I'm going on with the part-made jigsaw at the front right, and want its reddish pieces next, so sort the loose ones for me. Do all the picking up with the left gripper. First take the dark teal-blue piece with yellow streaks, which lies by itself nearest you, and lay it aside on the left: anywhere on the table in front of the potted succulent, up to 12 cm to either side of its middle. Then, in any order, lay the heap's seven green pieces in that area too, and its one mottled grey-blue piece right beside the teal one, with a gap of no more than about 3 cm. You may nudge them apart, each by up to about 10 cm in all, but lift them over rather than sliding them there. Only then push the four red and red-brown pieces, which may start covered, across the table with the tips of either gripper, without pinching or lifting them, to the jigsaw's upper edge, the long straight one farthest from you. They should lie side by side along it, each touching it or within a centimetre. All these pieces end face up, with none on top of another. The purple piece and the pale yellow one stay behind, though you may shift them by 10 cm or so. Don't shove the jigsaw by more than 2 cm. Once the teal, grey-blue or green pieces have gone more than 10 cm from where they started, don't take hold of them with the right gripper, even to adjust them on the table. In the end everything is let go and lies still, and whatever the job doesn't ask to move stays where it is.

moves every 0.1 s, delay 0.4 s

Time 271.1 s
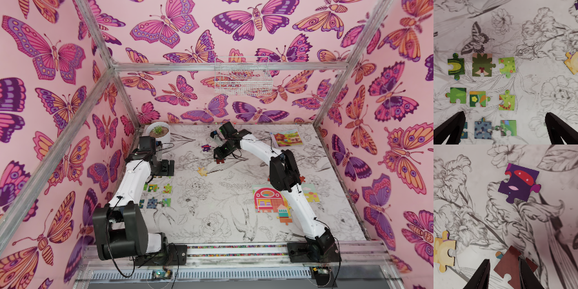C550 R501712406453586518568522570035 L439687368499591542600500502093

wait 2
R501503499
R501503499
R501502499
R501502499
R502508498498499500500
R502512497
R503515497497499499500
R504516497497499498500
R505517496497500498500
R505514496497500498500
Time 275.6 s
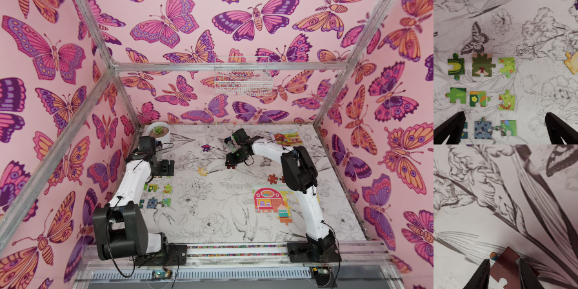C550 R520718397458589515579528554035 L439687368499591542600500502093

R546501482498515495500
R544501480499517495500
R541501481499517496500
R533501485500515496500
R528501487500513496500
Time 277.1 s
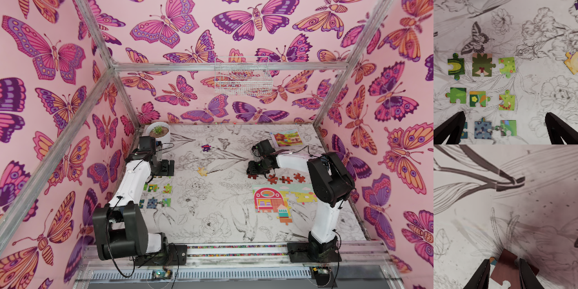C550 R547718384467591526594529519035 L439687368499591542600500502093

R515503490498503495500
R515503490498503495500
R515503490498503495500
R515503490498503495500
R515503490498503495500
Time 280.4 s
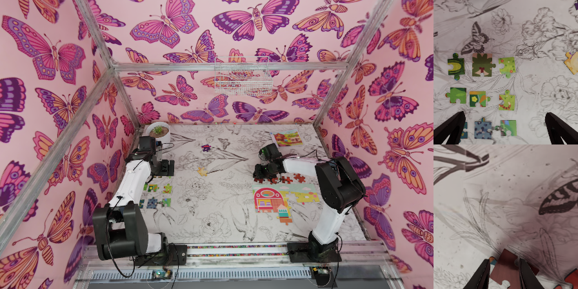C550 R555718379472592528596526511035 L439687368499591542600500502093

R501502497
R501502497
R501502497
R501502497
R500501498
R500501498
R500501498
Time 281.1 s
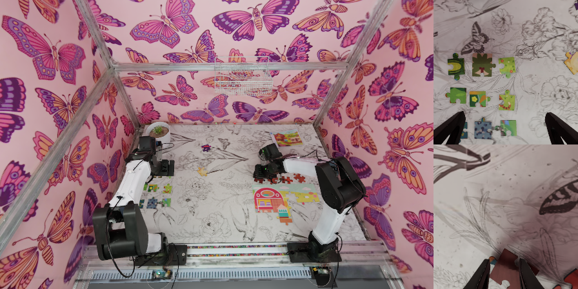C550 R555718378472592528596526513035 L439687368499591542600500502093

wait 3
R497490505504500502500
R495478512508500503500
R492467519512500505500
R489457527516500507500
R488451528518500507500
R488448527518500508500
R488440531516500507520
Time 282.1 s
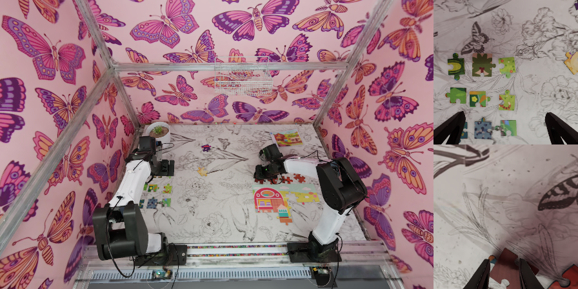C550 R556717377472592528596526513035 L439687368499591542600500502093

R489433536513500506520
R490426540511500504530
R492426536509500503519
R494433529505499502529
R495440524503499501520
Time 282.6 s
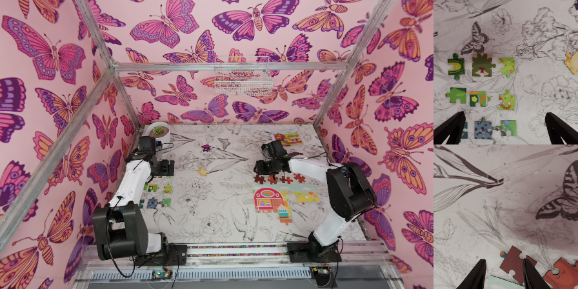C550 R555706382468588537595528515049 L439687368499591542600500502093

R496462516501499501511
R496483508
R496498502
R494497505
R492494509503498502500
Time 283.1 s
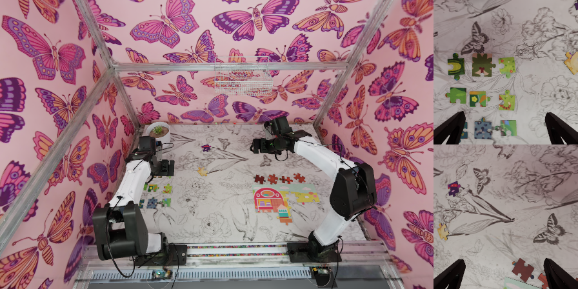C550 R553679394467583545594529517091 L439687368499591542600500502093

R492492511504498503500
R492491512505498503500
R491490512505499503500
R491490512505499503500
R491490512505499504500
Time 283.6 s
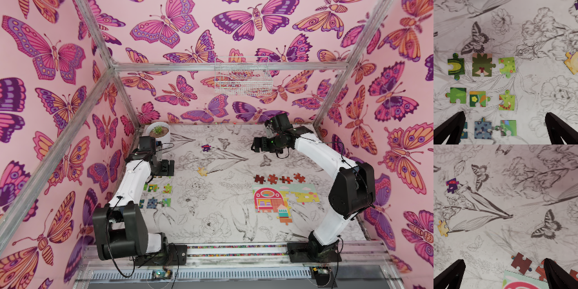C550 R554679393468586541595528516091 L439687368499591542600500502093

R491490512505499504500
R491490512505499503500
R491490512505499503500
R491490512505499503500
R491490512505499504500
R491490512505499504500
R492490512505499504500
R491490512505499503500
R492490512505499503500
R492489512505499503500
R492489512505499503500
R492488512505499503500
R492488512505499503500
R493489512505499503500
R493489511505499503500
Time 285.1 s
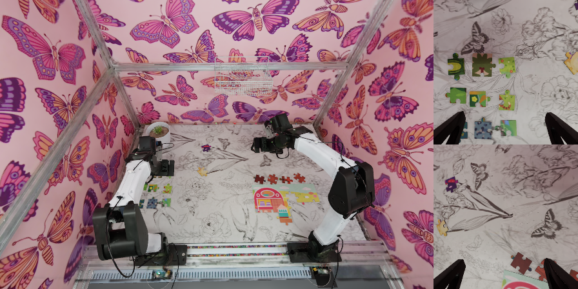C550 R554680393468586540595528516091 L439687368499591542600500502093

R493489511505499503500
R492489511505499503500
R492489511505499503500
R492489511505499503500
R492489511505499503500
R493489511505499503500
R494490510505499503500
R495493508504499503500
R496495506503499502500
R496495505502499502500
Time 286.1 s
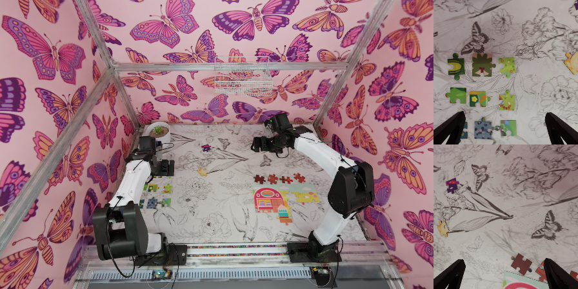C550 R554679394468585541595528516091 L439687368499591542600500502093

R496496504
R497496504
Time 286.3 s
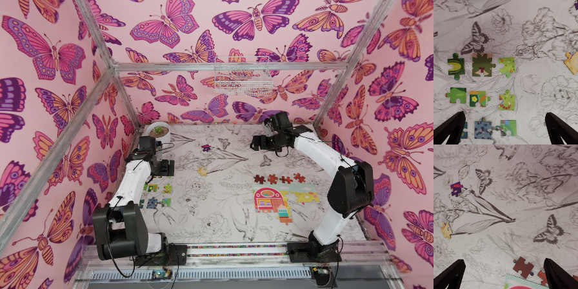C550 R553678395466584542594529517091 L439687368499591542600500502093

done
